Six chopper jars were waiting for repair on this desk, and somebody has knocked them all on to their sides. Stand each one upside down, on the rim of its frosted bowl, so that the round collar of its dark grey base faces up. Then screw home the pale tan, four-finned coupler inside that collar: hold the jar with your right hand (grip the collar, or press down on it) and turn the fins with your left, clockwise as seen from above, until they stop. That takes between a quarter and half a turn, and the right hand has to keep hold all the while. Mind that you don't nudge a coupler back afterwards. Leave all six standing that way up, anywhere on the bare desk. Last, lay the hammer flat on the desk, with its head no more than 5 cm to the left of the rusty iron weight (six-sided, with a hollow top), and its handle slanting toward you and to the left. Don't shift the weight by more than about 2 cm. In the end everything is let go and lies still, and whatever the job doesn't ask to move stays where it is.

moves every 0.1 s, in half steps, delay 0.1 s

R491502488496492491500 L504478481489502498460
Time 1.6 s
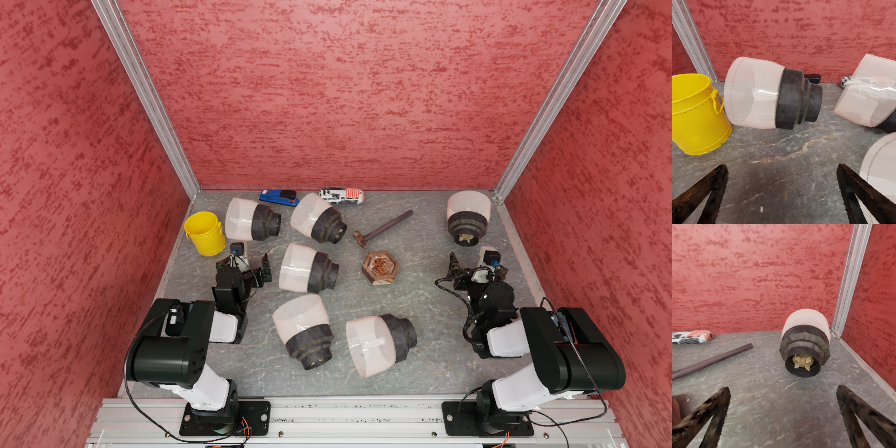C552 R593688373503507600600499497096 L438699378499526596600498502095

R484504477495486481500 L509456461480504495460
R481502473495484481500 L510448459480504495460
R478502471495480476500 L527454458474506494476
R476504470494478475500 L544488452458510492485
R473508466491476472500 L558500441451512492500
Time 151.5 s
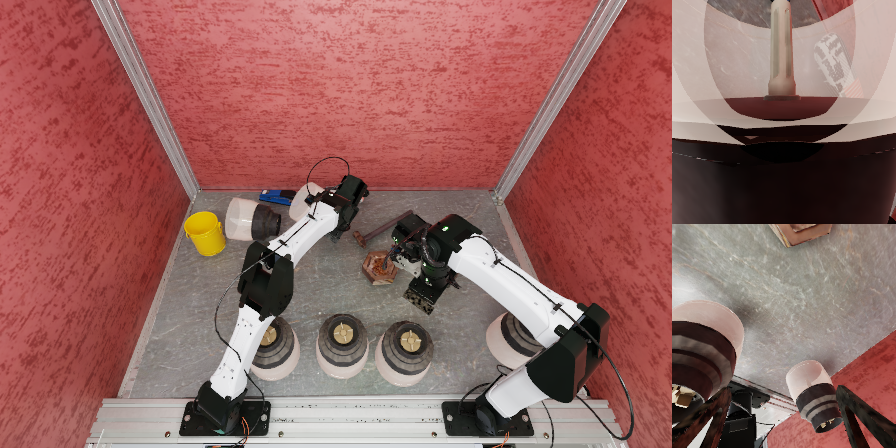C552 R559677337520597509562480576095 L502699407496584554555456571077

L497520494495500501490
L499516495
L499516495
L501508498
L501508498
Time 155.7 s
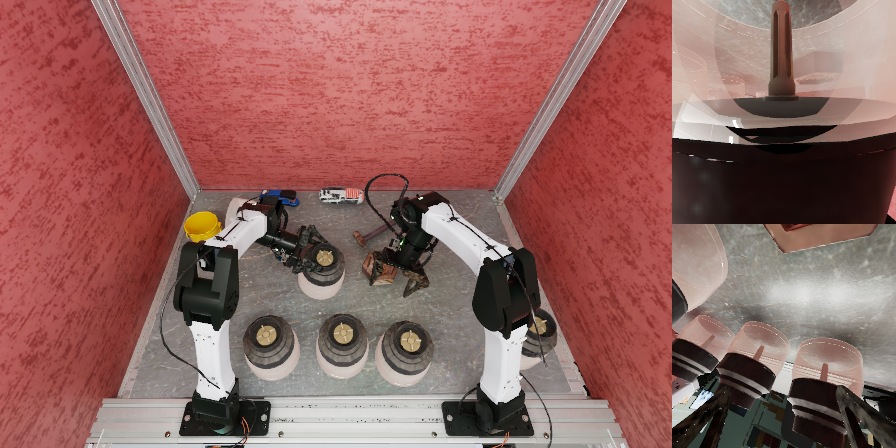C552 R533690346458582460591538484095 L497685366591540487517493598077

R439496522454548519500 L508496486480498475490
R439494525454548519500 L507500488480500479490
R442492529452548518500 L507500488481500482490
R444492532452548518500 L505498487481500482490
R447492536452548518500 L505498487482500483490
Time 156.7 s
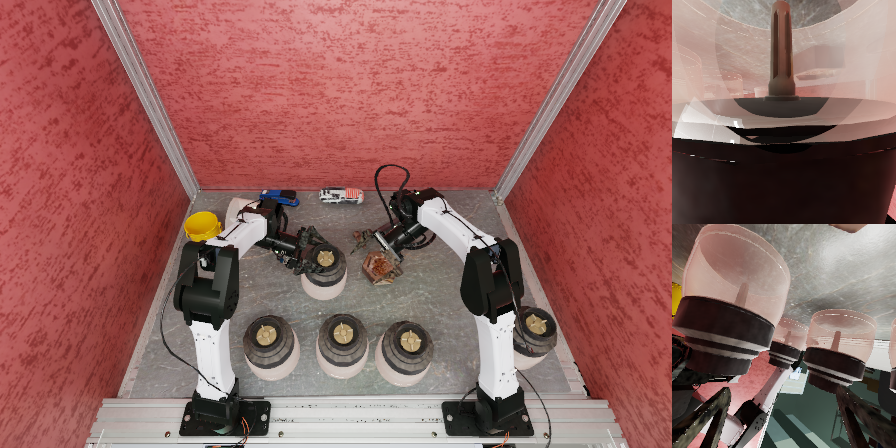C552 R518684360424555465558535427095 L498686365593535487516493598077

R470498552451536520500 L504496489485500489490
R473500551451532520500 L504494493490500494490
R477502547455528518500 L502490497493500496490
R480502539460524516500 L501490498
R484502528469516514500 L503488499
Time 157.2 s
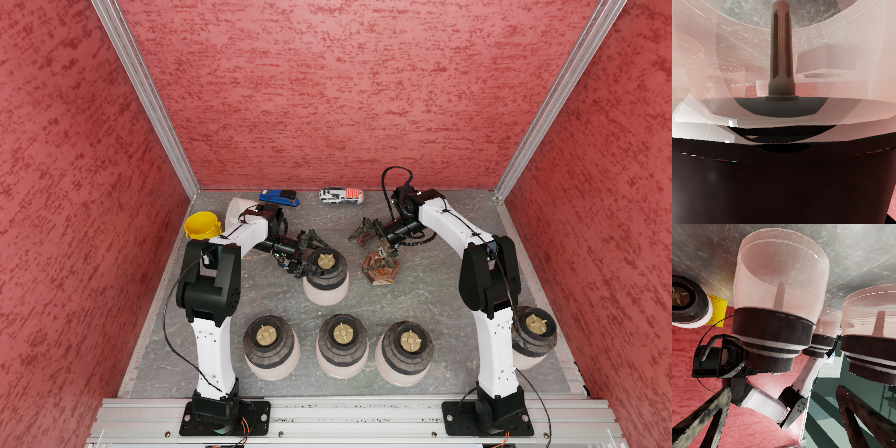C552 R515683370414542473539522410095 L498687364594530485516500599077

R487506522471512513500 L502488501
R489512519471510513500 L502490504
R491514520471510513500 L502490504
R492514521472510512500 L502490504
R493516519472508512500 L502490504
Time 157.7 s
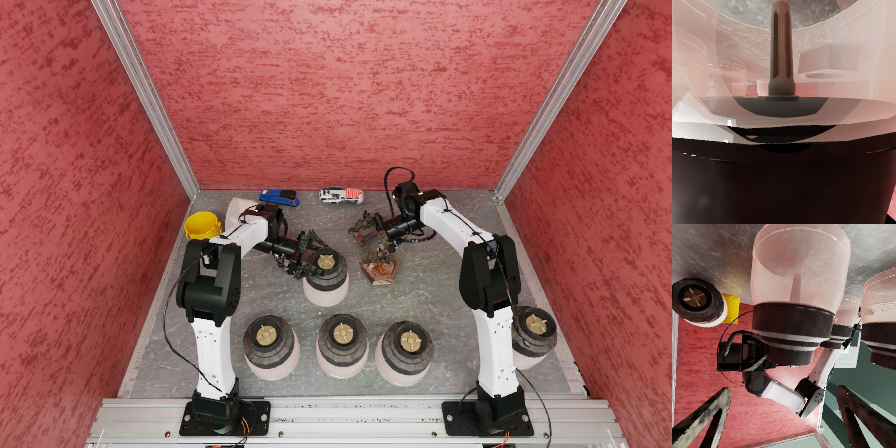C552 R513680375410536477530516406095 L498686363594530484516501599077

R494518515473506510500 L502490504
R492520509476504509500 L502490504
R493518505482502508500 L501492503
R494514503483500509500 L501494503
R494516499484500507500 L500496500
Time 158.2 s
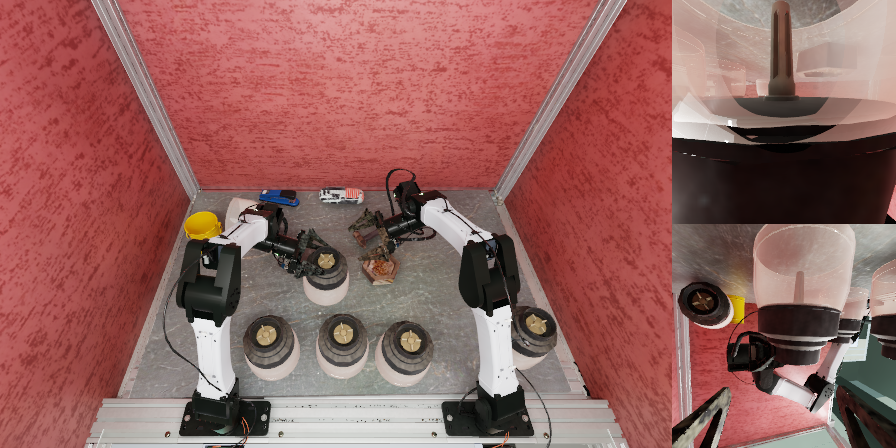C552 R513681377408533478526510404095 L498686364594530485516500599077

R494516499484500507500 L500496500
R496516500487500506500
R497512498491500504500
R499508497495500501500
R500506496
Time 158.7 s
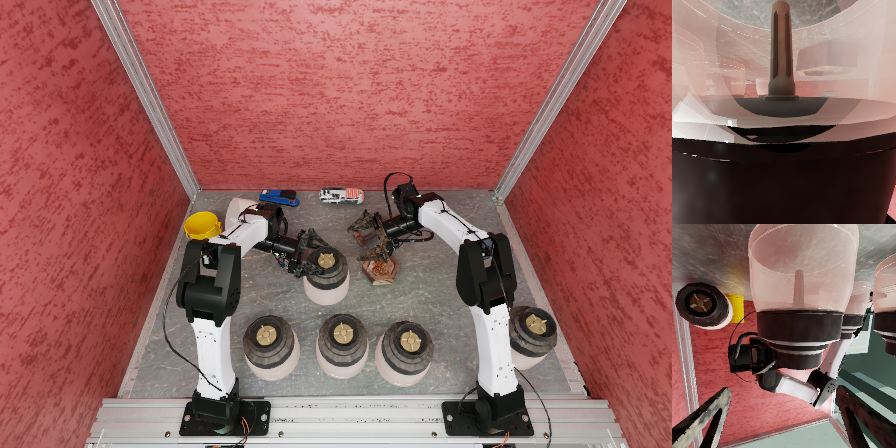C552 R513682377407529477526506404095 L498686364594529485516500599077

R502504497
R502504497
hold
hold
hold
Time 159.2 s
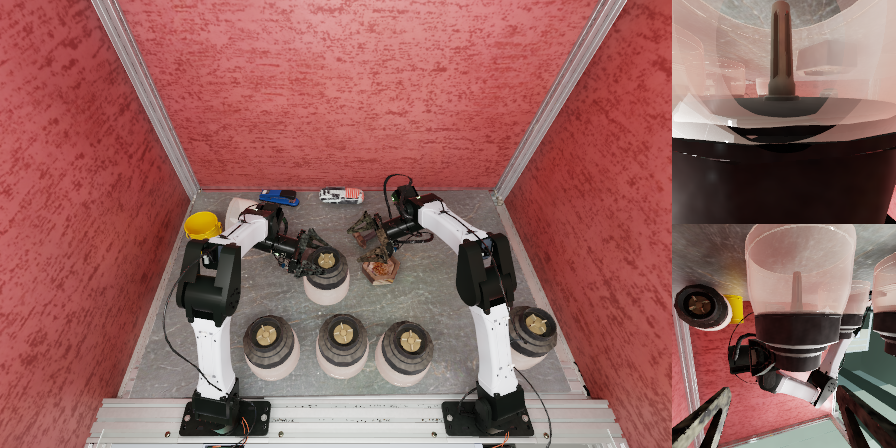C552 R513683377407528476526504404095 L498686364594529485516500599077

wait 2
L500504500
L500510500
L500510500
L500510500
L501508498500500500519
L501506498500500500519
L499500497500500500516
